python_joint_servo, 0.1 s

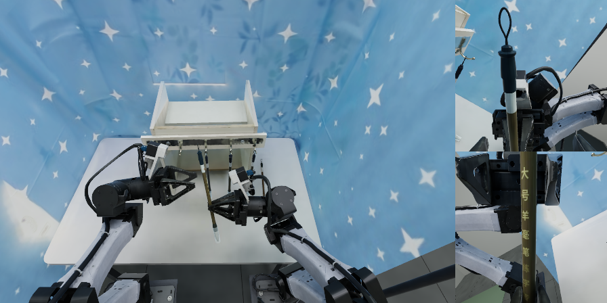R joints 18 58 20 51 -70 45, 175 -4 271, 2 100 8, 84 3 -54, 10. L joints -4 62 34 68 81 -74, 207 49 356, 6 -99 10, -83 0 55, 66. Camera -120 -27 849, 65 -4 -76, -5 -100 1
right.servo_j([0.321, 1.015, 0.344, 0.894, -1.214, 0.793])
right.gripper.move(0.010)
left.servo_j([-0.062, 1.084, 0.589, 1.192, 1.418, -1.284])
left.gripper.move(0.066)

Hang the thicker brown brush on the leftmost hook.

right.gripper.move(0.000)
left.servo_j([-0.120, 1.125, 0.659, 0.983, 1.386, -1.070])
